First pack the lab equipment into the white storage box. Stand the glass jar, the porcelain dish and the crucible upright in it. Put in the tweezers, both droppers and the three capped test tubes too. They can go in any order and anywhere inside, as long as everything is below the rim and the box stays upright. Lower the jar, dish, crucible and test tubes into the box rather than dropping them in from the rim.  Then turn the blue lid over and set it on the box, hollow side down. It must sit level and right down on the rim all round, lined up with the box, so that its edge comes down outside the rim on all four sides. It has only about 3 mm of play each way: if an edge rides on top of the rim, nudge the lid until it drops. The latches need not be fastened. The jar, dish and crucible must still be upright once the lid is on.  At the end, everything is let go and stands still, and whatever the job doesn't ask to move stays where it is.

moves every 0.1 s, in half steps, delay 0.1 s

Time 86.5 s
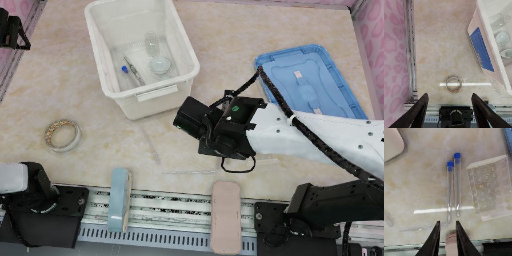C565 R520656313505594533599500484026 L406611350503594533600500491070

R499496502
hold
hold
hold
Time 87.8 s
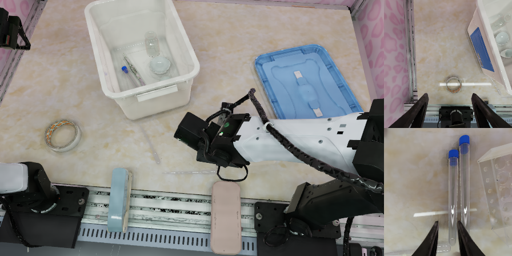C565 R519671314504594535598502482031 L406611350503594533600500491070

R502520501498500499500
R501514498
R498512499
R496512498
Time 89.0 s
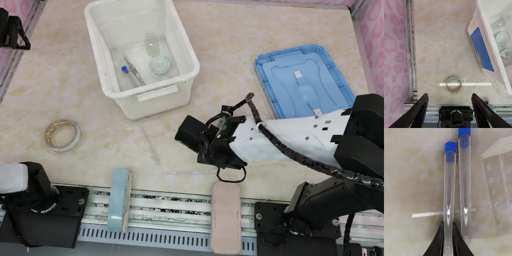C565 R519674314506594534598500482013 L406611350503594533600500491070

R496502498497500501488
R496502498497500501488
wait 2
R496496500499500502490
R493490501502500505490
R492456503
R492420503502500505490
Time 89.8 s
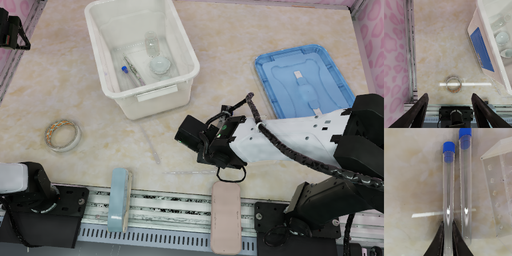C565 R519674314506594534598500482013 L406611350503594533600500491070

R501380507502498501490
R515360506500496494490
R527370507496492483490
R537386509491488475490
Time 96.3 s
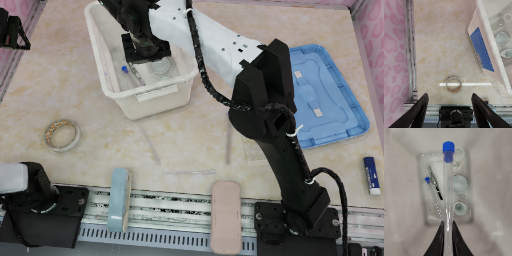C565 R472642367489592537597503523013 L406611350503594533600500491070

R446594528499484497490
R447596528501486498490
R450598527500488500490
R461598521501490498490
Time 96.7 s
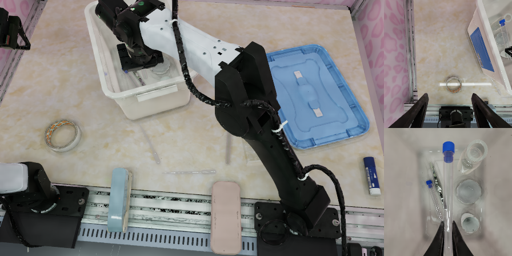C565 R466654371487593536596503527013 L406611350503594533600500491070

R468596515501492498490
R482584508499494497490
R493582497496494494490
R499576491493494491490
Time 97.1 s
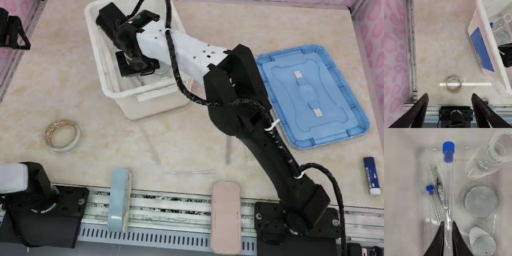C565 R464661373486592537596504529013 L406611350503594533600500491070

R505572489491496490490
R502562490493496491514
R502556490493496491514
R502552490493496491512
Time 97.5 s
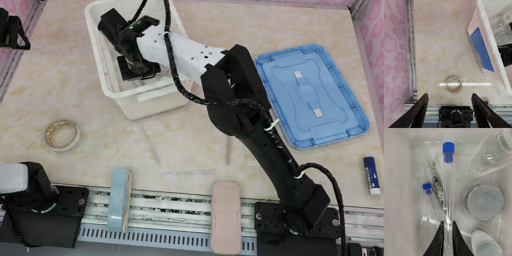C565 R464664372486592536596503529026 L406611350503594533600500491070

R501550492493496491500
R501550492493496491500
R501550492493496491500
R498526495497496497500
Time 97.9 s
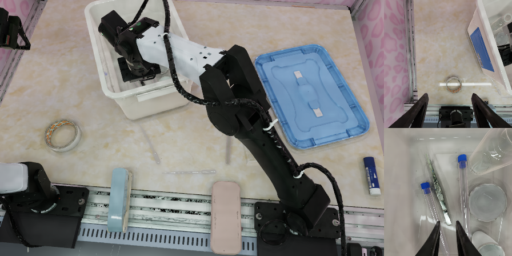C565 R464668372489593534596501529026 L406611350503594533600500491070

R496490498
R501432498505502504500
R510390496507506505500
R532362479504508502500
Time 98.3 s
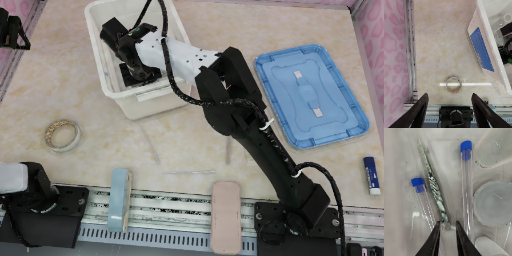C565 R465670371490594532595500530026 L406611350503594533600500491070

R554338464503512499500
R546360471504510500500
R559364466504514500500
R570378460503516497500
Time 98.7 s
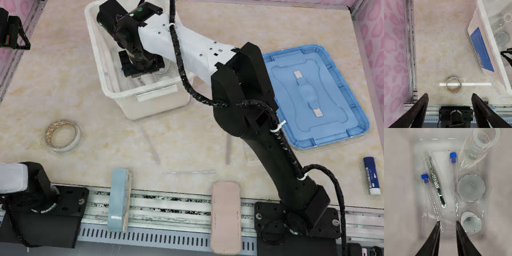C565 R469651367490594533596501528026 L406611350503594533600500491070

R585376450502520496506
R589364450506520500506
R589366450510520502500
R590378448510520502500
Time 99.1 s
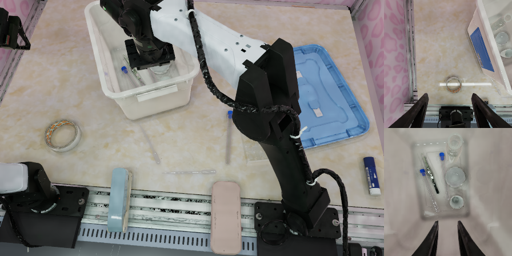C565 R478637361492594534597500522031 L406611350503594533600500491070

R588398449510522502500
R588414449507522503500
R581428449507522503500
R577434449509520506500
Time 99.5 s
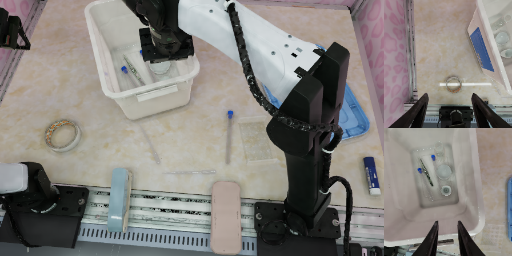C565 R489623354492592537599502515031 L406611350503594533600500491070

R572448451510520506500
R567460452510520506500
R563476450509520506500
R558488452508520507500
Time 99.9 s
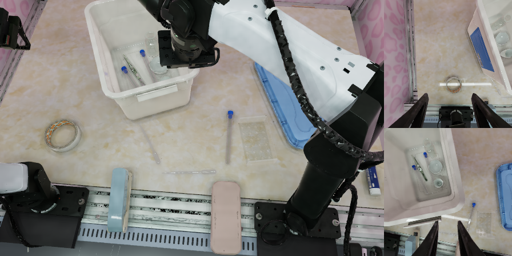C565 R499618344493592539600504508031 L406611350503594533600500491070

R556502452507520505500
R556508452507520505500
R553514455507520505500
R553520455507520505500
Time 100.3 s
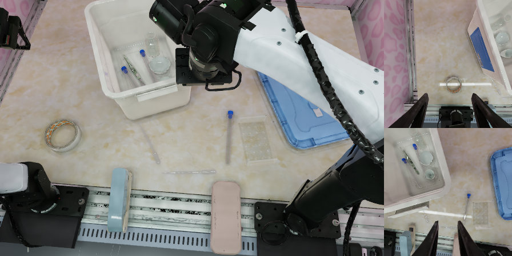C565 R508622335496592538600504501031 L406611350503594533600500491070

R550524456507520505500
R550528458507520505500
R546530461507520505500
R547532463507520505500
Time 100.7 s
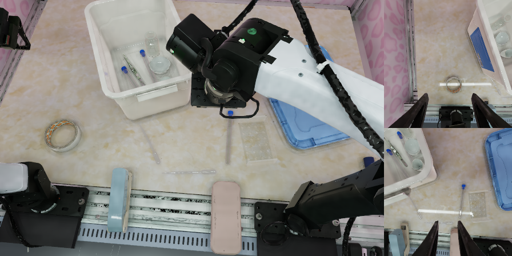C565 R515629326498593537600504495031 L406611350503594533600500491070

R544536466509518506500
R541540469508516507500
R535544478508516507500
R529548488510514508500
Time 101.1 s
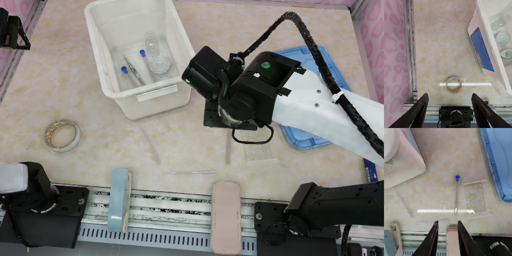C565 R521637319499593536599505489031 L406611350503594533600500491070

R520554499509510506500
R512554507507506503500
R505546515506504500500
R502532516506502500500
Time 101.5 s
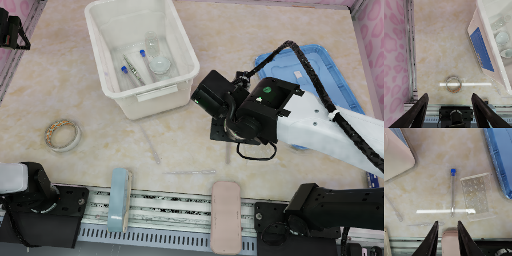C565 R524647318499593536599505488031 L406611350503594533600500491070

R509528510503502499500
R515526506502502496500
R517524500500502494500
R516524498499502493500
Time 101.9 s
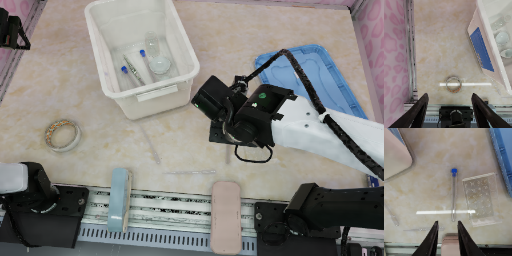C565 R524651318500593536599505488031 L406611350503594533600500491070

R519522497499502493500
R519520497499502493500
R519520495497502492500
R519518497497500492500
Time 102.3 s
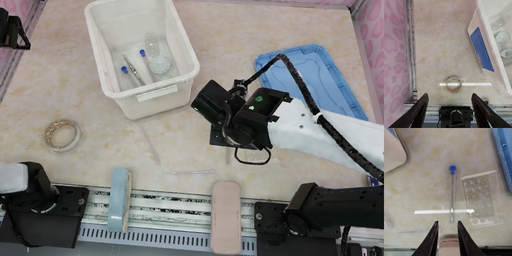C565 R524653318501594535599503488031 L406611350503594533600500491070

R518514499498500495500
R516510498
R513506499
R512506498
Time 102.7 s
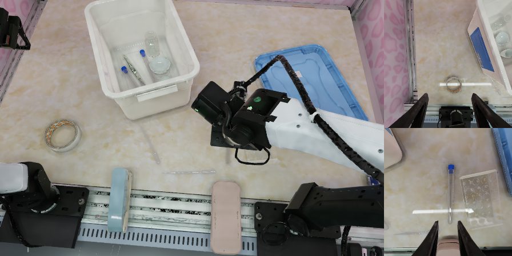C565 R525655318502594534599502488031 L406611350503594533600500491070

R512504496
R512506496
R512504498
R507500499
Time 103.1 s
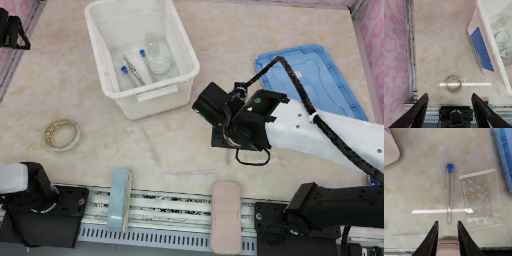C565 R526656317503594533599501488031 L406611350503594533600500491070

R504496500
R503496499
hold
hold
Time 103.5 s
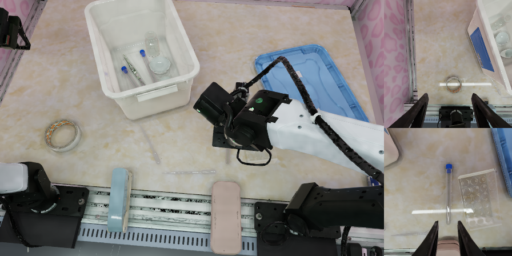C565 R526655318503594534599501488031 L406611350503594533600500491070

hold
hold
R488512514505500504500
R475524531511498511500
R474548537513498512500
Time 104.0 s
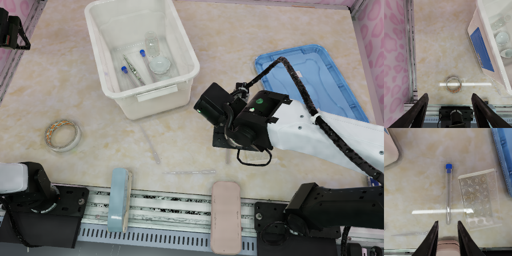C565 R526656318502594534599502488031 L406611350503594533600500491070

R475564540511498509500
R483570532507498505500
R489566528504498502500
R494550521502500501500
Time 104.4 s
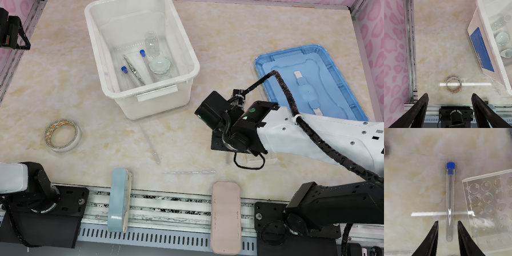C565 R526668321502594535599502488031 L406611350503594533600500491070

R499540513500500500500
R497524507
R498516504500500500500
R496510505
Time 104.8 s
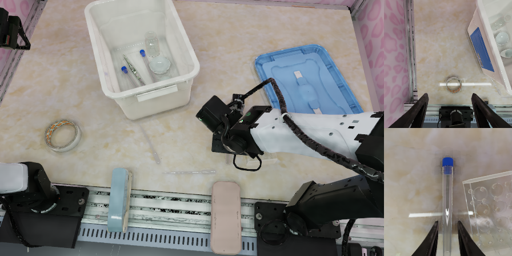C565 R527673321503594535599501488031 L406611350503594533600500491070

R496508505
R496508505
R496508505
R496508505
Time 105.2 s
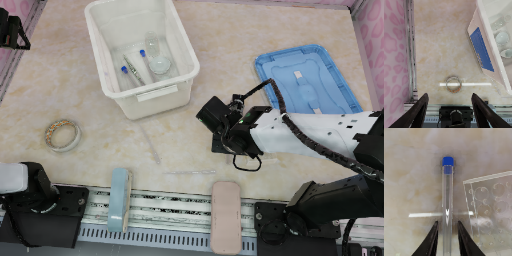C565 R527673321503594535599501488031 L406611350503594533600500491070

R498510504
R498508504
R499506502
R497502501498500499469
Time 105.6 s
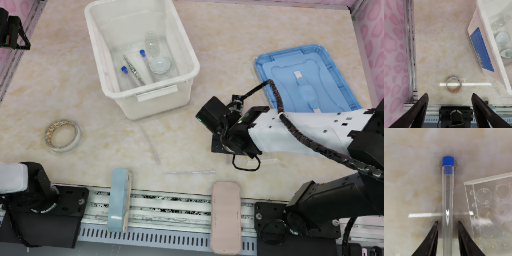C565 R527674322504594535599501488031 L406611350503594533600500491070

R500502500498500499469
R498502499498500499488
R499502497498500499488
R499502497498500499488
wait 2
R497496501499500502490
R495490502503500503490
R494456504
R493420506
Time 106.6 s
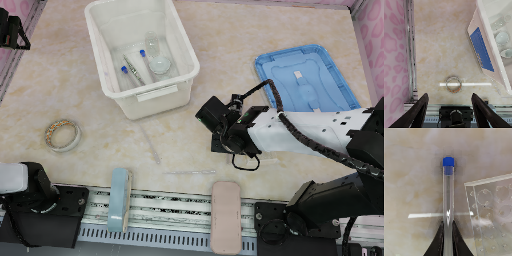C565 R527674322504594534599500488013 L406611350503594533600500491070

R496384505502496501490
R501366503499492497490
R508378501489486489490
R513396501483480482490
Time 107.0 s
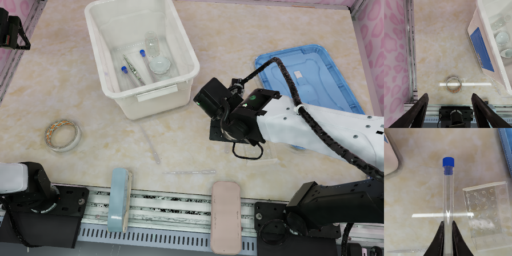C565 R525655325502593536600501490013 L406611350503594533600500491070

R502400516486480486490
R491400529493478491490
R480396539497478497490
R474394548502478501490
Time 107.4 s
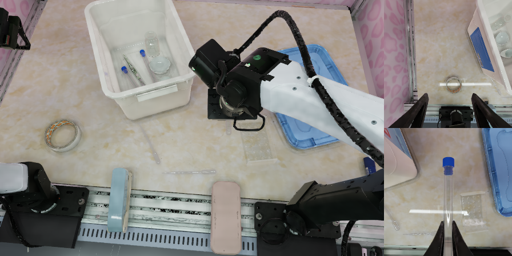C565 R523642331503594534600497498013 L406611350503594533600500491070

R471400551504478502490
R466408551504480502490
R461422549503480503490
R455432547503480503490
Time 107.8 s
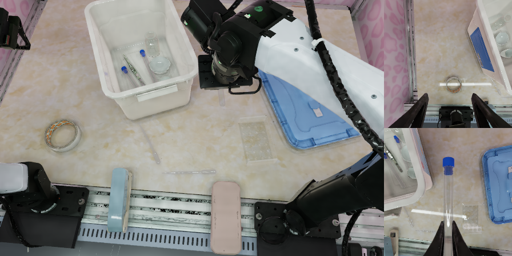C565 R515625342498593537600499508013 L406611350503594533600500491070

R452446543503478503490
R447454541503478503490
R445464540502478505490
R441468539502478505490
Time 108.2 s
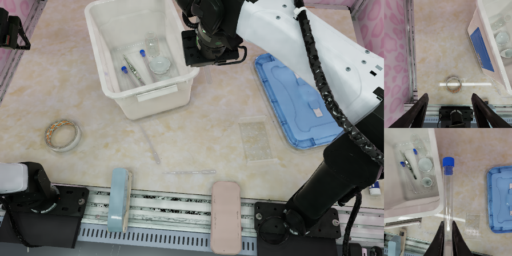C565 R506619351493592538599500517013 L406611350503594533600500491070

R439474538502478505490
R437478537502480505490
R454482522502484505490
R458486518503486503490
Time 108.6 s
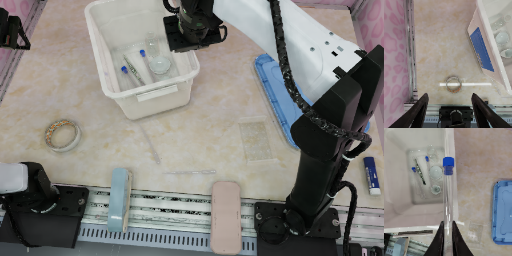C565 R497619359489592537597501525013 L406611350503594533600500491070

R462486515503486503490
R458484519506488507490
R462486513506488507490
R468490509504490506490
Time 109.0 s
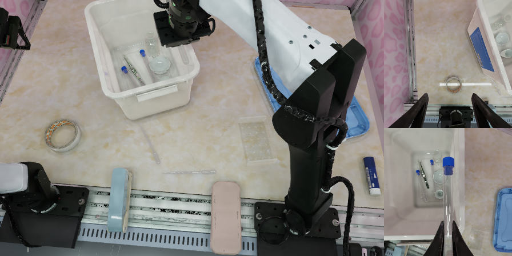C565 R493620362488593536596501529013 L406611350503594533600500491070

R470486509506492507490
R471486512506494507490
R475488509506496507490
R474488511506496507490
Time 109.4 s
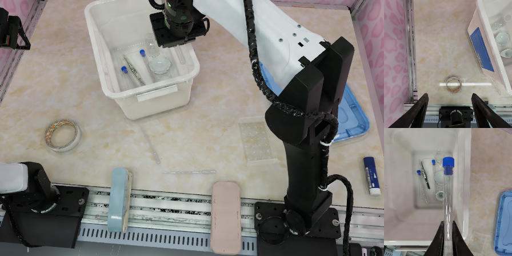C565 R491622363488593535595501531013 L406611350503594533600500491070

R474488511506496507490
R473486513507496509490
R477480508507496509490
R479478504507496509490
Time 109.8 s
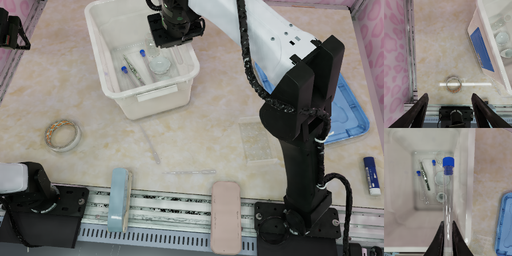C565 R490624364488593535595501531013 L406611350503594533600500491070

R481476505508496507490
R481476505508496507490
R483476504508496507490
R484476502508496507490
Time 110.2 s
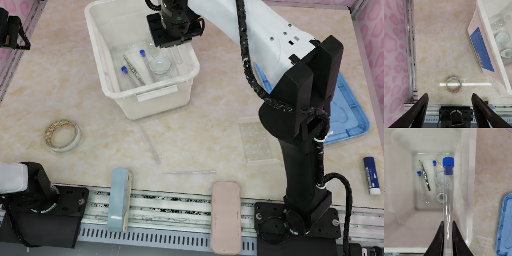C565 R490624365488593535595501531013 L406611350503594533600500491070

R486478503508498507490
R488478502506498507490
R493482501504500506490
R499484502
